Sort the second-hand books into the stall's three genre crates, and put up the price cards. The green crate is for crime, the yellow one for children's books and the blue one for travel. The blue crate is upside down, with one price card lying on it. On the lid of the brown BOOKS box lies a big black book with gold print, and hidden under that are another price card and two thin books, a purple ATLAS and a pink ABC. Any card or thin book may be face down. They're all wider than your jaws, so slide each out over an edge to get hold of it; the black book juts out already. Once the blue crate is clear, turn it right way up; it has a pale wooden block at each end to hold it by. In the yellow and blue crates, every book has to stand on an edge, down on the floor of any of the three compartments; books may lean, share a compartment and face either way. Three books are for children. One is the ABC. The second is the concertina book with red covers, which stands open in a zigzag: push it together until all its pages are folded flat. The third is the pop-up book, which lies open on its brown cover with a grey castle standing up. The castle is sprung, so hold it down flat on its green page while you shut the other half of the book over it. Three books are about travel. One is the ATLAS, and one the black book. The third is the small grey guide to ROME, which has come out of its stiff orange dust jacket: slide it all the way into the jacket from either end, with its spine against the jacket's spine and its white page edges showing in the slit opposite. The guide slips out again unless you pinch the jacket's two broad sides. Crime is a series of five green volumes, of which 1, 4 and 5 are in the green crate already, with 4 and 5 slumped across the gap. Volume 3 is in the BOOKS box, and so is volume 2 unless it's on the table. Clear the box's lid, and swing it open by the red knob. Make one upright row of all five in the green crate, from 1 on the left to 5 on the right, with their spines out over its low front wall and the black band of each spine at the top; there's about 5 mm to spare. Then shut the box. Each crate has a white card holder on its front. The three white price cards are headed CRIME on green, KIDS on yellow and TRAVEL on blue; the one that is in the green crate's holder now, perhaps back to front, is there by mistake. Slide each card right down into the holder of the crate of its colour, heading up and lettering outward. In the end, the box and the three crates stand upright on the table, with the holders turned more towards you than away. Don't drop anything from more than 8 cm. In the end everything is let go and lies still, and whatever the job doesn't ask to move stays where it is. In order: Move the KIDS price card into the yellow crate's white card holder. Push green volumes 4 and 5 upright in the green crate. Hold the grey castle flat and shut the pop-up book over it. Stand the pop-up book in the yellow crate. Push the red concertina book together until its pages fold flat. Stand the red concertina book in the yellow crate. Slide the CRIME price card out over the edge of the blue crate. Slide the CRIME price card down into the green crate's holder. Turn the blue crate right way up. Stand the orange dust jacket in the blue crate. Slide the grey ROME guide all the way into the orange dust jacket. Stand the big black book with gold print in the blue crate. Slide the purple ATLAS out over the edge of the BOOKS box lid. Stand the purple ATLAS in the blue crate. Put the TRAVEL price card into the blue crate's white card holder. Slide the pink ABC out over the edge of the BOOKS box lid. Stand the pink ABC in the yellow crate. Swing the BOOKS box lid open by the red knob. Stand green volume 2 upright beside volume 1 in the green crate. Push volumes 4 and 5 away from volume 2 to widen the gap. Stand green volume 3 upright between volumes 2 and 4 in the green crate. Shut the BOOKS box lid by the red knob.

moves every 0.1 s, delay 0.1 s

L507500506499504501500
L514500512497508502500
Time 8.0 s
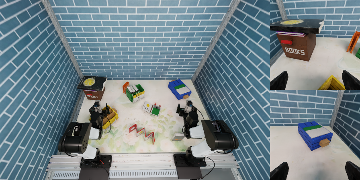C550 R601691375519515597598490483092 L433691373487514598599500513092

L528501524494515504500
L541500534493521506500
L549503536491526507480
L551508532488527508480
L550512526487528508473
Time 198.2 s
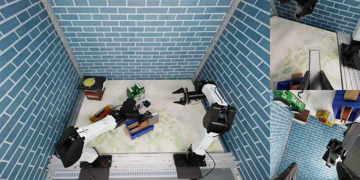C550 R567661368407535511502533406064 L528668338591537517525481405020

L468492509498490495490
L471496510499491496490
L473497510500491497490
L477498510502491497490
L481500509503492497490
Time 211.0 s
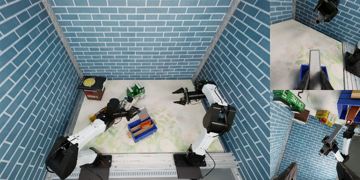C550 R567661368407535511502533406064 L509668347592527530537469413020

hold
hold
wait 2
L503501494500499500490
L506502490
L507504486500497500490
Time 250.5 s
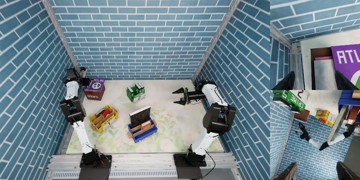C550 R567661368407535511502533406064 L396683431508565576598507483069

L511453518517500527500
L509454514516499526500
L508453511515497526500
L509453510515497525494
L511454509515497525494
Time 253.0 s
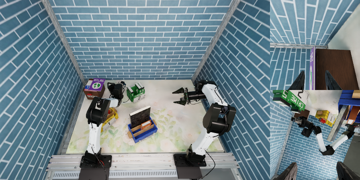C550 R567661368407535511502533406064 L443685422440511579518598500036

L470500458500476511500
L469501469500479508500
L478497482501486504500
L484493490503491502500
L489491494504494500500
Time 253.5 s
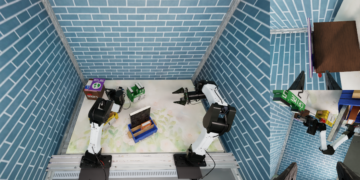C550 R567661368407535511502533406064 L437689407422503563500600497036

L492492497504496499500
L493494498503497499500
L493494498503498499500
L494494499503498499500
L496495499
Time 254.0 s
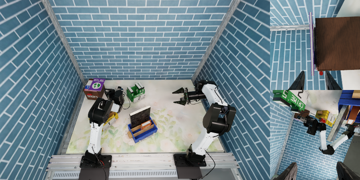C550 R567661368407535511502533406064 L436688406420501561500600498036

L498496499
L500497500
L501497500
L501498500
L500498500
L500498500
L500498500
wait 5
L493498505
L486497510500500501500
L479497515
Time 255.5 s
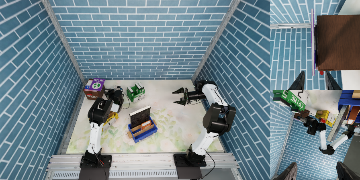C550 R567661368407535511502533406064 L434687406419501559501600500036

L478496520
L482497522
L487501522
L494507517498503501500
L500512513497503501500
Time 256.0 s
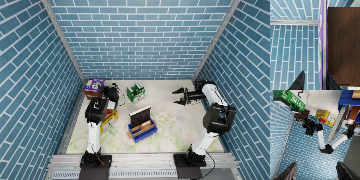C550 R567661368407535511502533406064 L424683410418499557501600503036

L504513510497502501464
L504511509497502501464
L504509508498502501485
L504506508499502500495
L504503507500502500495
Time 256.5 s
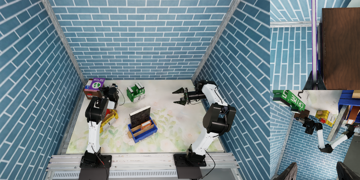C550 R567661368407535511502533406064 L424686412419500558500600500006

L503500505501501500495
L502501502
hold
L500493499
L500485499
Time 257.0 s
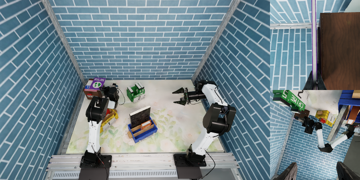C550 R567661368407535511502533406064 L424686413419500559500600500006

L500478499
L500471499
L500472498
L500473498
L500476498503500499495
L499478498503500499495
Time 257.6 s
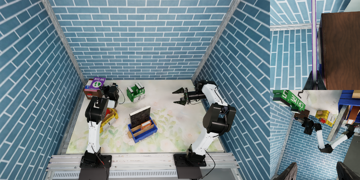C550 R567661368407535511502533406064 L424685414419501559499600497006

L499477497504500499495
L500476497505500499495
L500478497505500499495
L500487498503499499495
L499497499
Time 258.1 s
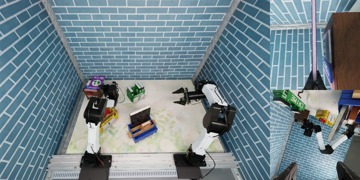C550 R567661368407535511502533406064 L424679413419500559500600500006

L500503500
L499504500
L500503500
L500503500
L500502500
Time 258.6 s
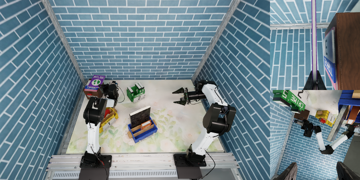C550 R567661368407535511502533406064 L424678413419500559500600500006

L499502500
L499502500
L500503500
L500503500
L509499502500504499495
L517495504501508497495
L528489505501513495495
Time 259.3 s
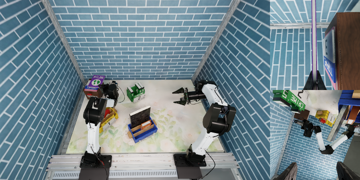C550 R567661368407535511502533406064 L424679413419501559501600500006

L537482505502517494495
L545474503504522491495
L549472501504524488495
L555477496501527485495
L561482493499530484495
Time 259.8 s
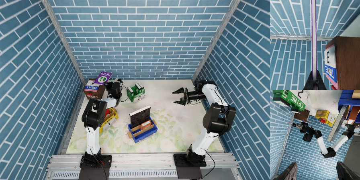C550 R567661368407535511502533406064 L439670415434505575511599504006

L569485485497533480495
L575486479495535477495
L577486471493536473495
L576485464492536471495
L572487456489535470495
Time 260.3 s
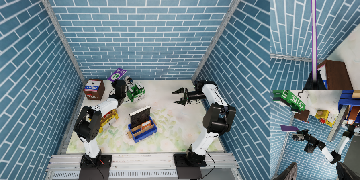C550 R567661368407535511502533406064 L466658410472517595537593495006

L570489451487534470495
L567491444484533470495
L564491439482532470495
L560488434480531471495
L556483431480531472495
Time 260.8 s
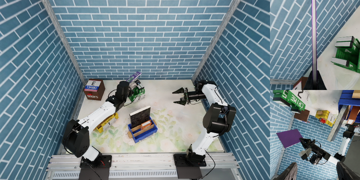C550 R567661368407535511502533406064 L491650391519531593561571464006

L551477427480530472495
L547472425480530473495
L542472422479529475495
L537473421479529477495
L529483427478525482495
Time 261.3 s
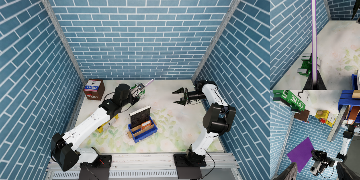C550 R567661368407535511502533406064 L509641365560537571561537430006

L521491434478522487495
L514502444479518493495
L508510451480515496495
L502522456480512501495
L498531459480510505495
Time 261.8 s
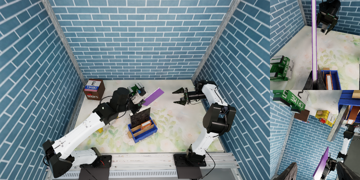C550 R567661368407535511502533406064 L516639344578542546547509412006

L491550460478507511495
L485569461475505517495
L478578464475503521495
L475578467477501522495
L478561473483501518495
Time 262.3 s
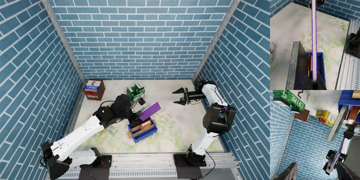C550 R567661368407535511502533406064 L511657331571564529544491411006

L482546478488501514495
L489527486494502508495
L494516491497502504495
L496511493498502502495
L497509494499502502495
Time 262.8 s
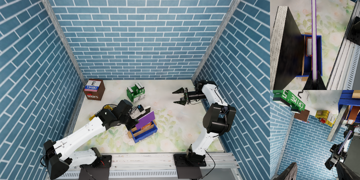C550 R567661368407535511502533406064 L507669326562575521546486412006

L497509494499502502495
L497508494499502502495
L498507495
L499504496
L500502498
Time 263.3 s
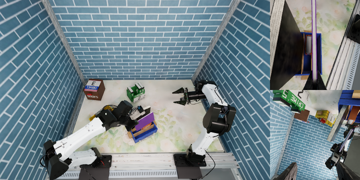C550 R567661368407535511502533406064 L506671325561577520546486412006

hold
hold
hold
L501507499
L502515498
